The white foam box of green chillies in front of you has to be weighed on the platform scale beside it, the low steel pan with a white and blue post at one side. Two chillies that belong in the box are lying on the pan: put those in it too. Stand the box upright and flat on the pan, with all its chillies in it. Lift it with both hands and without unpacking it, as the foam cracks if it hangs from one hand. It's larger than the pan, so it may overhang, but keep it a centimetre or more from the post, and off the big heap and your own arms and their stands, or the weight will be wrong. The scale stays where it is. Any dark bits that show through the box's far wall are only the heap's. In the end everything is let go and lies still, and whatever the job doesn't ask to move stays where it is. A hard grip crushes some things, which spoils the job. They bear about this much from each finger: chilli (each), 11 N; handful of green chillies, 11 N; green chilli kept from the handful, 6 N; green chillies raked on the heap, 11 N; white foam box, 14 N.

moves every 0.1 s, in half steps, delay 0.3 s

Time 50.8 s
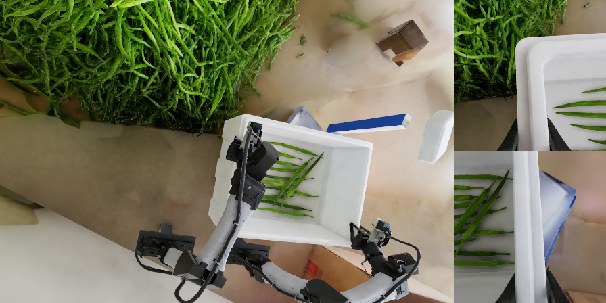C605 R690701168513583554597501475025 L568703252513583554597500476025

R534518505503490503500 L535512498499492503500
R520520504503490503500 L522514497497492503500
R508528504503490503500 L508524497497490503500
R498532507503490503500 L499526498497490503500
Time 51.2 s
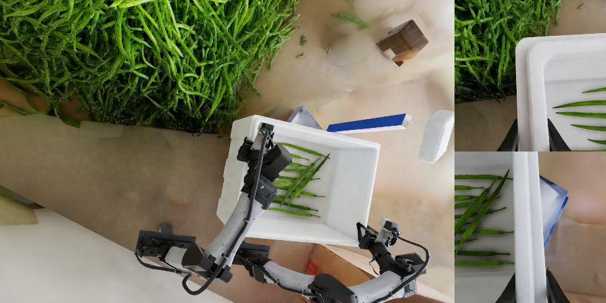C605 R698701167513583554597501475025 L577703252514583555597500476025

R498534507503490503500 L497532499497490503500
R496540508502490506500 L496534499497490503500
R493546504501490508500 L493538498497490503500
R491550503501490508500 L492544496495490504500
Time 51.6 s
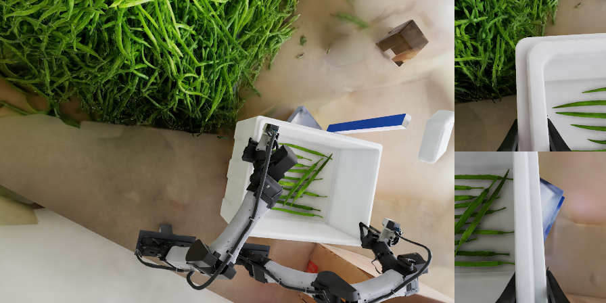C605 R702702166514583554597500475025 L581704252514583554597500476025

R492548503500490506500 L492546494495490504500
R488548502501490508500 L489544493494490506500
R485548501499490509500 L485540493494492506500
R484544501499490509500 L483536493494492506500
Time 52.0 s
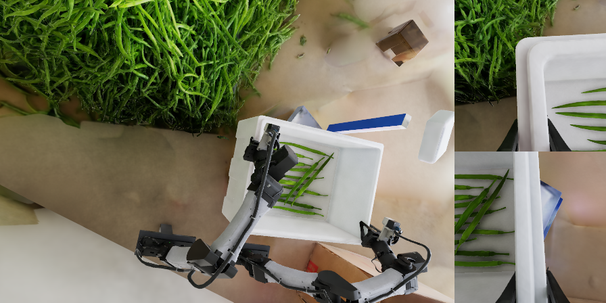C605 R704704167515582555597499475025 L583706252515582556597499476025

R482542504499490509500 L482534496494492506500
R482540502499490509500 L482530496494492506500
R480540503499490511500 L482530496494492506500
R482540502499490509500 L482530496494492506500
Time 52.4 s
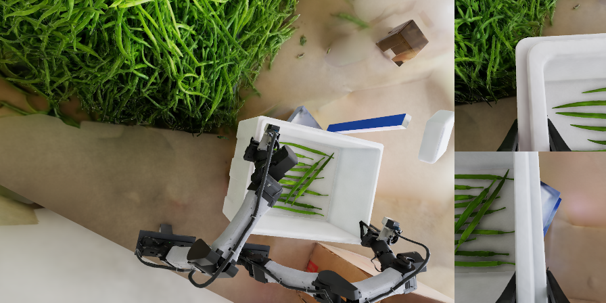C605 R705705167515582555597498475025 L583707252515582556597499476025

R482532504501492508500 L484526495495492504500
R487520505502492506500 L489518498497492503500
R490508508503494503500 L493510498498494501500
R492506507 L494508500
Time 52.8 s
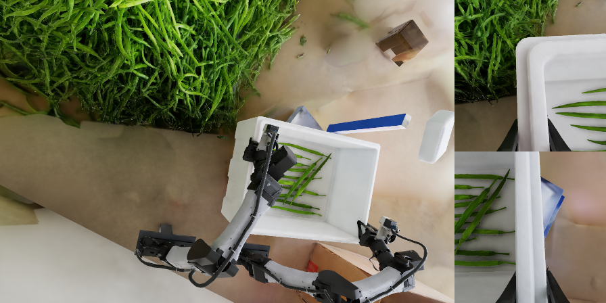C605 R704708166513583554597500477025 L583709251513583555597500477025

R492508507 L494508500
R492508507 L497508499
R492508507 L497508497
R493506504 L497508499
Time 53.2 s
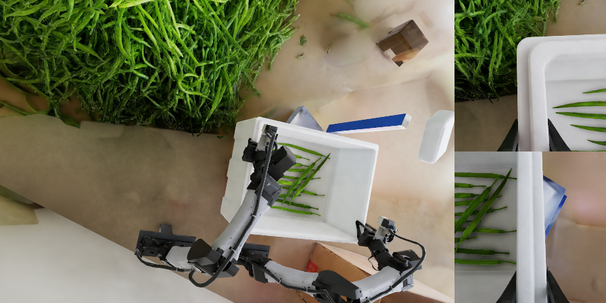C605 R703709166512583555598500479024 L582710251512583555598501478024

R494506502 L497508499
R494506502 L499508496
R494506502 L497508497
R497506503 L497508497
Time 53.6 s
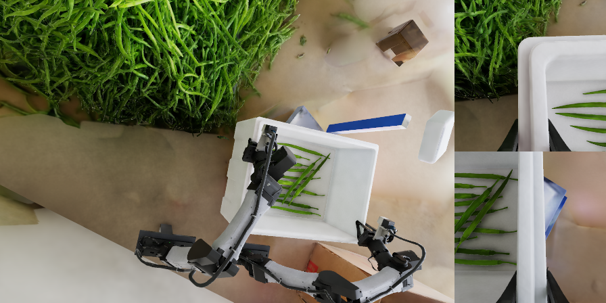C605 R703709166512582556598500479024 L582710251511583555598501479024

R497506503 L497508497
R497506503 L499506496
R499506503 L499506498
R497506503 L499506498
R499506503 L499506498
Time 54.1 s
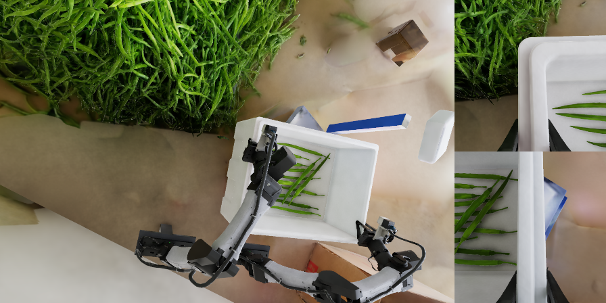C605 R703709166512582556598500479024 L582710251511582555598501479024

R499506503 L499506498
R499504503 L499506498
R499504503 L500504500
R499504503 L500504500
R499504503 L500504500
R499504503 L500504500
R499504503 L500504500
R499504503 L500504500
R498504501
R498504501 L500504500
R498504501
R498504501498500501534 L500504500498500501534
R499504503498500501534 L500504500498500501534
R505494496499500496517 L506492506503500497517
R509490489498502494500 L510488503
R509490489498500494500 L510488503
R507490489498500494500 L510488503
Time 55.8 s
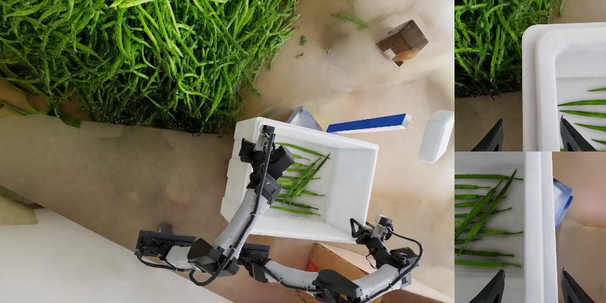C605 R702711168508582556598504479057 L581712250509584553598502480057

R506454475509502490500 L504454480
R503420459523502488500 L498422456
R500390449537500483500 L490388440
R505364446547500476500 L496352434511500490500
R505382465535498473500 L505356460518498483500
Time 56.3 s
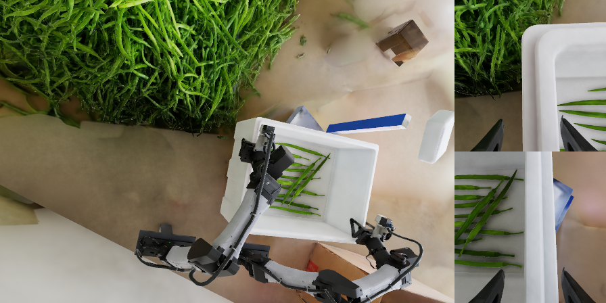C605 R701711167507582558598507479058 L580713249508585552598503480057

R505404490522496471500 L505384484519496483500
R499426504512494475500 L499424496515494488500
R498432505507494477500 L496448495510496492500
R497436503505496477500 L499448496512496492500
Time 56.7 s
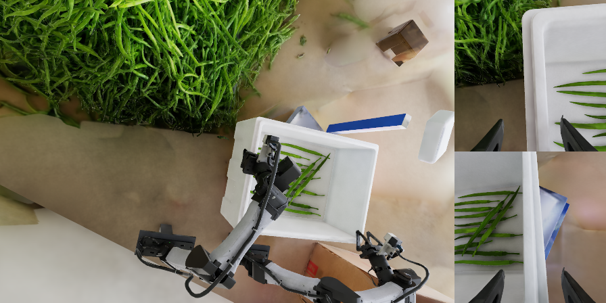C605 R701702158509571570596512476058 L579702241508587549597504477057

R499438503503496478500 L499450496510496492500
R498446501502498482500 L499456496510498492500
R500466500502498489500 L499474498505498496500
R500490500 L500494500
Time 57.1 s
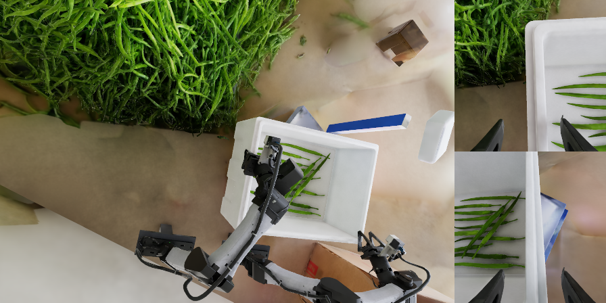C605 R701698158510568573597509478058 L579699240509585551598503479057

R502504499 L502508499
R501508497 L502512499
R502508499 L500512500
R502508499 L500512500
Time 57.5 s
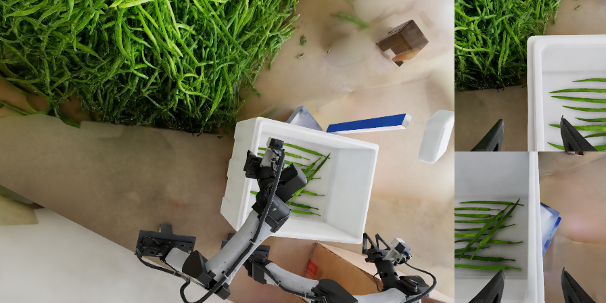C605 R701692159514566574598502479058 L579693240511583555598500480057

R502508499 L501510502
R502508499 L500510500
R502508499 L501510502
R502508499 L503510501
R502508499 L503510501
R502508499 L501510502
R502508499 L501508502
R502508499 L500504500
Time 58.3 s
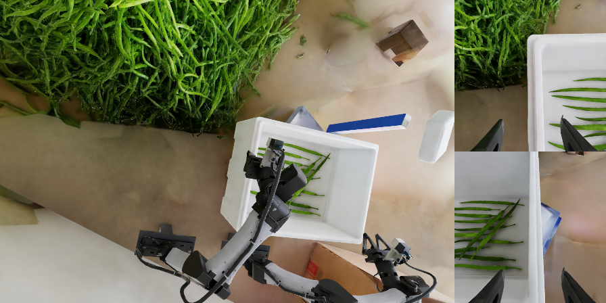C605 R701692159514566574598502480058 L579693240510583555598501480057

R502506499
R502504499
hold
hold
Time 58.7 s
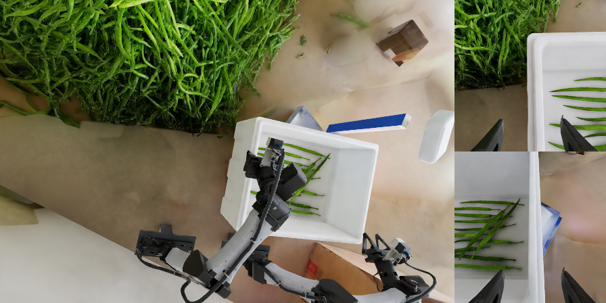C605 R701692159514566574598502480058 L579694240510583554598501480057

hold
hold
hold
hold
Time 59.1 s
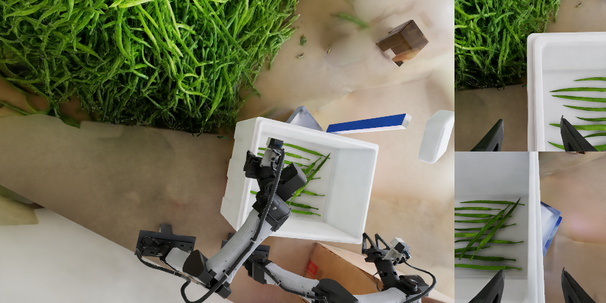C605 R701693159514566574598503480058 L579694240510583554598501480057

done
